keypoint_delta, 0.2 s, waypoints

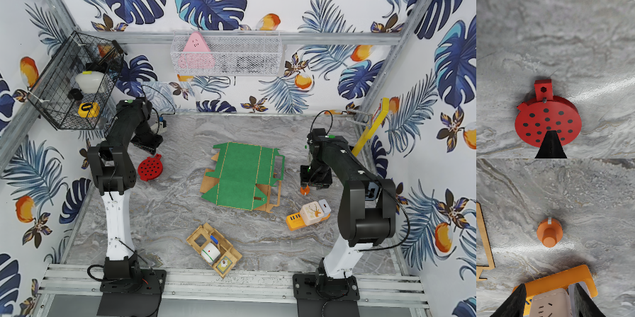R 253 813 425, 1 100 -1, 100 -1 -10, 47. L -356 832 597, 0 100 -2, 93 0 -37, 0. Camera 903, -1 83 56, 100 1 0

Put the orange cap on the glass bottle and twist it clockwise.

R501515517506500500495500502 L500500500
